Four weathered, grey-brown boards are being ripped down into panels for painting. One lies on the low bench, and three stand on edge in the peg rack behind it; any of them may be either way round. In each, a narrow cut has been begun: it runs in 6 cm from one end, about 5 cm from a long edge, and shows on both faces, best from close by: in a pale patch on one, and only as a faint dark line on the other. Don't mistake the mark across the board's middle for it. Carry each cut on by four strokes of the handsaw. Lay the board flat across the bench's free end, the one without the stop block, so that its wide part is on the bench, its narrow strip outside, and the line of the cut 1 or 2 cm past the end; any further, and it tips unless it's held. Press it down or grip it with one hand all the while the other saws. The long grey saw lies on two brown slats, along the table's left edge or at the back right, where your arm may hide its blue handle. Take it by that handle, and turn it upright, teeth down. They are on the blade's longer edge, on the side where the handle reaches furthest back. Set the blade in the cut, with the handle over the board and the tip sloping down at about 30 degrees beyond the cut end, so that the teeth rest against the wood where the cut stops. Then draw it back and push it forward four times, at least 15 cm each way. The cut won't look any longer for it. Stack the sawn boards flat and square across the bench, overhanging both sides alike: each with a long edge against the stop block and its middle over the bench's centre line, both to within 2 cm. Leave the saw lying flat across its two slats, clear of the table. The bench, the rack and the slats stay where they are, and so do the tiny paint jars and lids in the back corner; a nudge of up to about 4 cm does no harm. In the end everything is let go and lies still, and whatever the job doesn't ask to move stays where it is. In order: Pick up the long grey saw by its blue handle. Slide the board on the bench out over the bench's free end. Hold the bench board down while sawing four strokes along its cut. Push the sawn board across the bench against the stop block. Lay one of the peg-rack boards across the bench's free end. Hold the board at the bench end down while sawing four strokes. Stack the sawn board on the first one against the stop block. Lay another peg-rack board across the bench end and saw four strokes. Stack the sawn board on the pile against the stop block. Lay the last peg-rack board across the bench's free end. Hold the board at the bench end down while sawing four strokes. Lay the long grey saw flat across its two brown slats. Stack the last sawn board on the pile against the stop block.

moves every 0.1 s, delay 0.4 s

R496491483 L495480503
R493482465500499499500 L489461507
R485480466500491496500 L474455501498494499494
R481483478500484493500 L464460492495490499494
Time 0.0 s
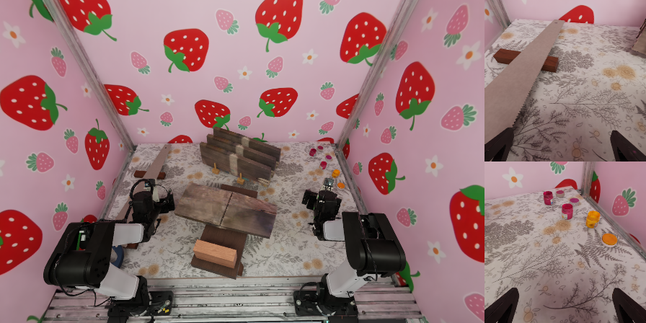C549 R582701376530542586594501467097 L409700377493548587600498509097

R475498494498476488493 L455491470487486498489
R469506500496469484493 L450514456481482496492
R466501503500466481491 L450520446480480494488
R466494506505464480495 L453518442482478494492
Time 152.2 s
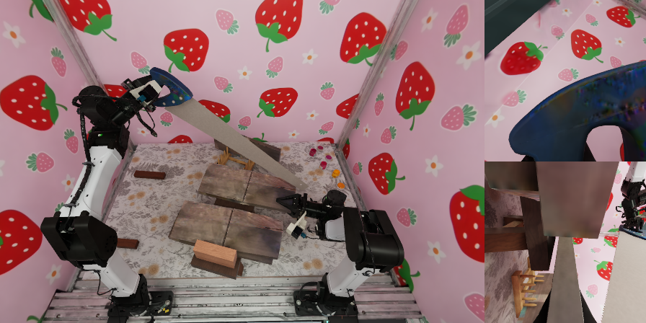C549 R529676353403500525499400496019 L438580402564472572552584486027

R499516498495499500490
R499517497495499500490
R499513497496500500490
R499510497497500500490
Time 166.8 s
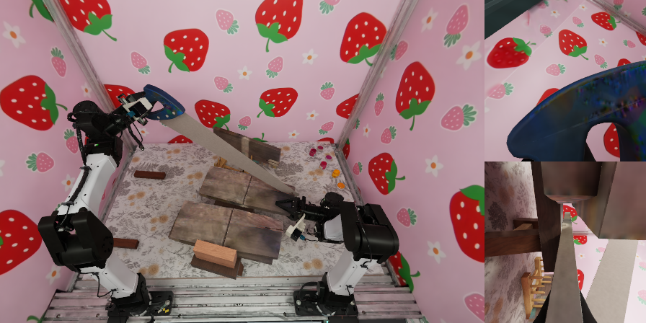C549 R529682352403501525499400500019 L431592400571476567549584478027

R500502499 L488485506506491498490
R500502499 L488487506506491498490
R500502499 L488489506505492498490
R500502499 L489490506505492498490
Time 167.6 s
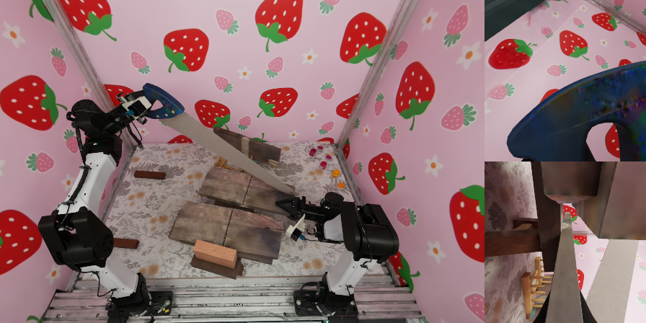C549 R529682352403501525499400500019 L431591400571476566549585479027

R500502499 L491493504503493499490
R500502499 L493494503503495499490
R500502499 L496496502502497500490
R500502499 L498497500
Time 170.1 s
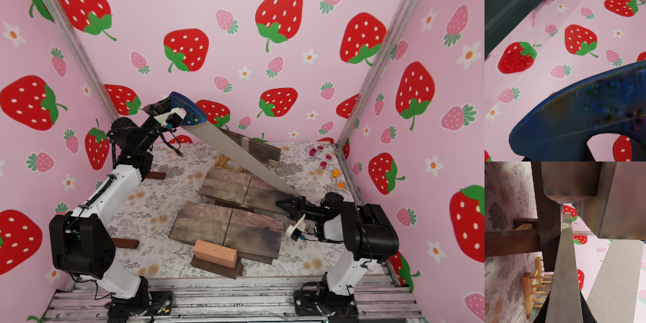C549 R529682352403501525499400500019 L449597399556464574554584500027

L510500491501506502490
L494494497500506503490
L479486502499505504490
L466479507499505505490
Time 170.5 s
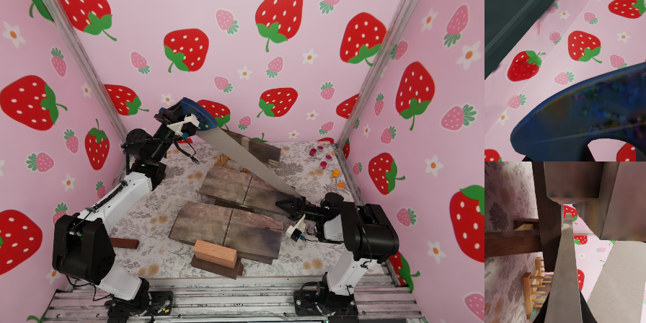C549 R529682352403501525499400500020 L456598395552457574555583510027

L458474510499505505490
L458476512498505505490
L461482515496505505490
L462487516495505505490
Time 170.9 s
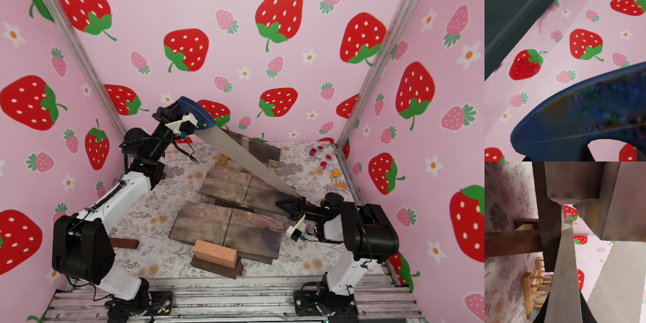C549 R529682352403501525499400500019 L452596396551457575554583511027

L464490516495505506490
L475498514494507506490
L486505512493508506490
L509517505493510506490
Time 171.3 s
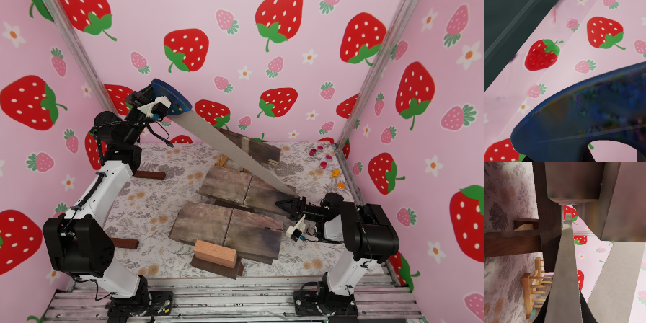C549 R529682352403501525499400500019 L434584400548456576554583513027

L526525499493512506490
L545533492494512506490
L558541486494513506490
L571539477497514506490
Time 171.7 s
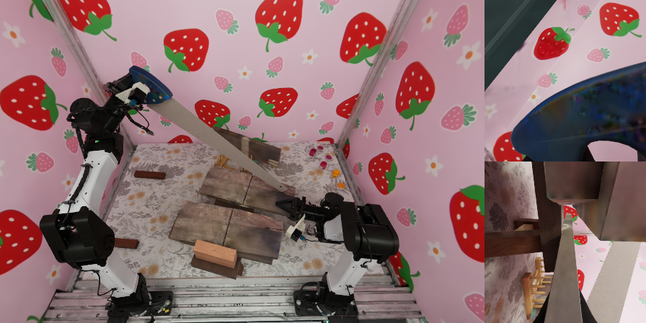C549 R529682352403501525499400500019 L422579405546457578555583513026

L575531469501514507490
L575526464503515507490
L574526465503514506490
L570528467502514505490
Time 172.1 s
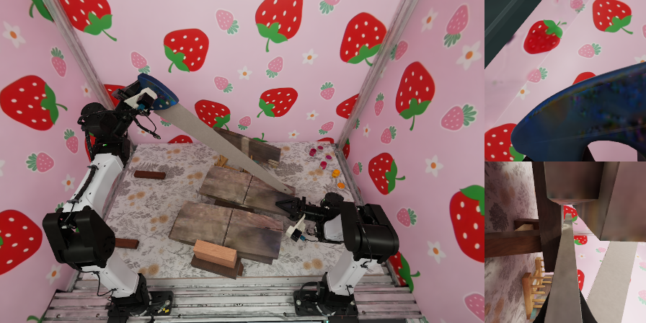C549 R529682352403501525499400500019 L427587406546461580556582508026

L567530470501513504490
L554524473501512503490
L543516476501510502490
L521503482502508502490
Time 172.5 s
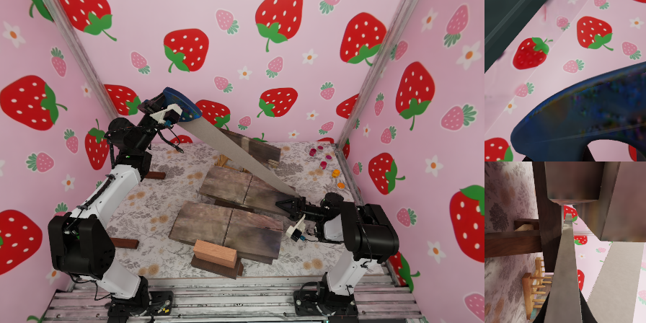C549 R529682352403501525499400500020 L445594399549459577555583509027

L504494488502507502490
L486485494501506503490
L472478499501505503490
L462471503500505504490
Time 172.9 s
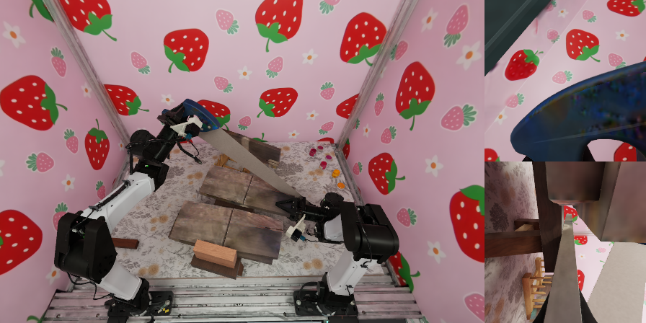C549 R529682352403501525499400500020 L458600395551458575554583510027

L458469505500505505490
L458471507500505506490
L460477510498505506490
L463486515495505506490
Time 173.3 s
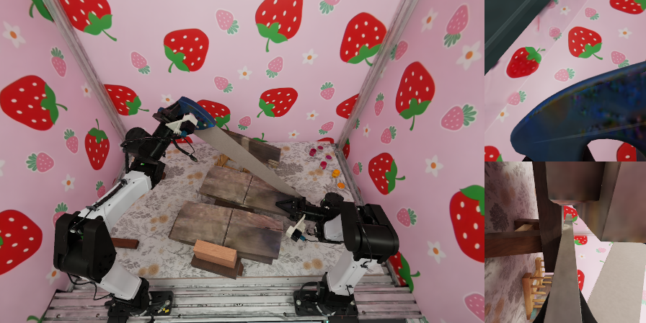C549 R529682352403501525499400500020 L452597397550458575555583510027

L465493518493505506490
L486515515485515504490
L505534510478524503490
L518538505479524503490
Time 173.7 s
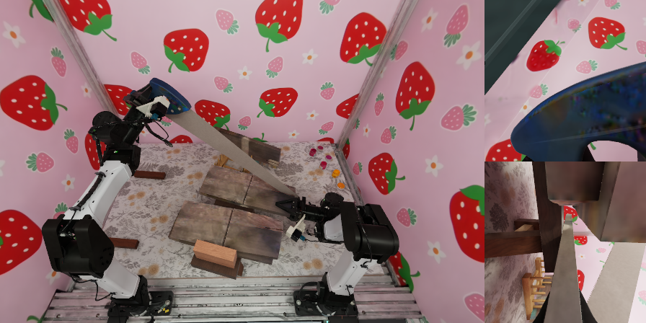C549 R529682352403501524499400500019 L434584400548456576554583514026

L525535501482523504490
L528529496485522504490
L530525493487522504490
L530525493488522504490
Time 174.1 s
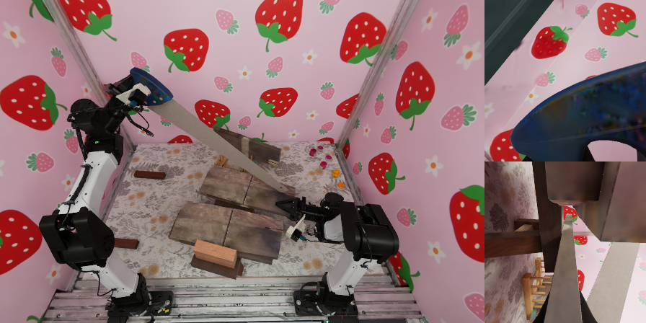C549 R529682352403501524499400500019 L422581405547460578555583510027

L530526494488521503490
L529525494488520503490
L528524494489519503490
L527521493490519503490
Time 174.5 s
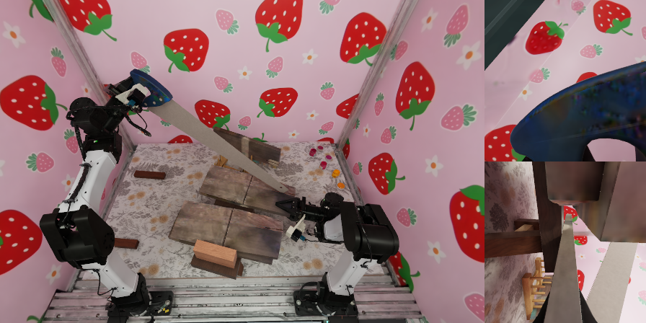C549 R529682352403501524499400500019 L421582406549462579555583506027

L524517492493517503490
L522512491495514503490
L518508491497512503490
L515504492499509503490
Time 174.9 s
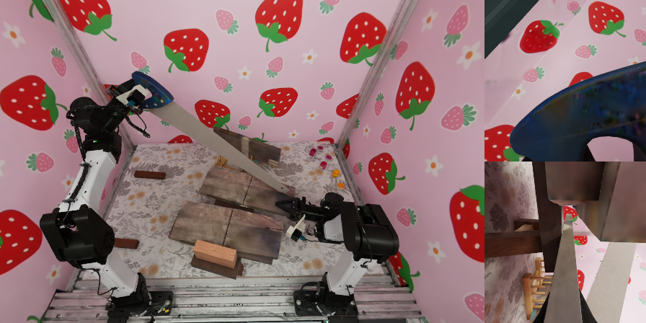C549 R529682352403501524499400500019 L422585407552466579555583500027

L510502494500506502490
L505500496501503501490
L501499498
hold
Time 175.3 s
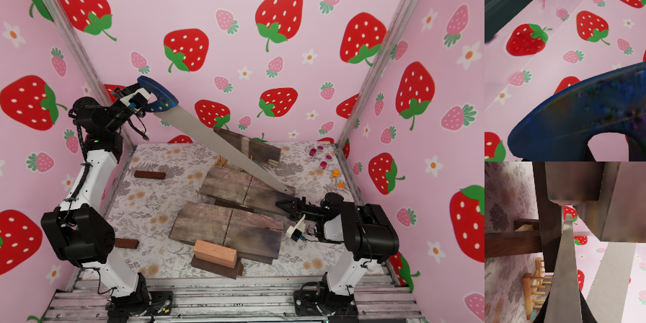C549 R529682352403501524499400500019 L426588406559471575554584490027

L498498499
L497498500
L496496501502497500490
L496494501503496500490
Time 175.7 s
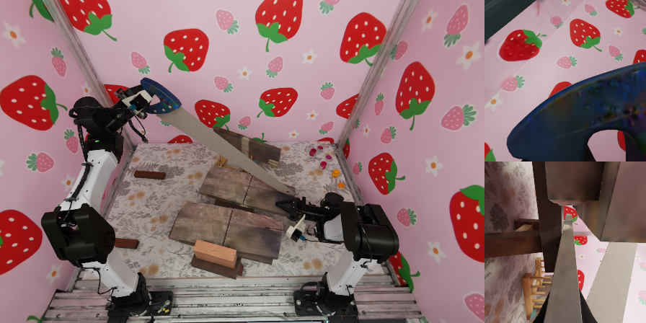C549 R529682352403501524499400500020 L428589405564473572552584485027

L495493500503496500490
L495493501503496500490
L494493501503496500490
L495494501503496500490
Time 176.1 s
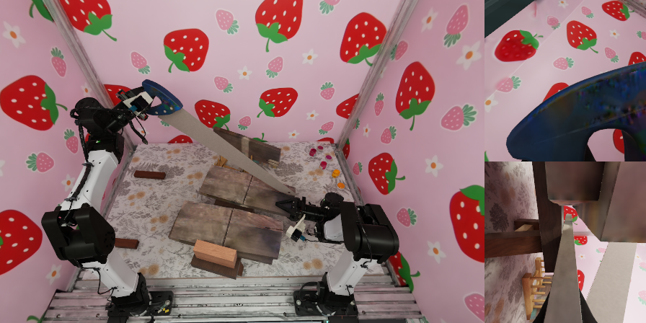C549 R529682352403501524499400500019 L429590405565474571552584483027

L496493502501497498490
L498493503500498496490
L499492505498499493490
L500492506496500491490
L498491508494500487490
L496492509492500483490
L493492509491499478490
L490491509491497476490
L478492509493493475490
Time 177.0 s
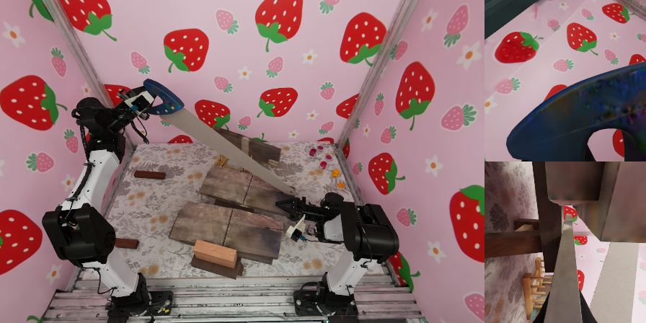C549 R529682352403501524499400500019 L430589404566473570553583483027

L469495508494490475490
R499482498509498499490 L456493505496485476490
R499463495519496498490 L449488499499482477490
R498467487514494499490 L454480494502483482490
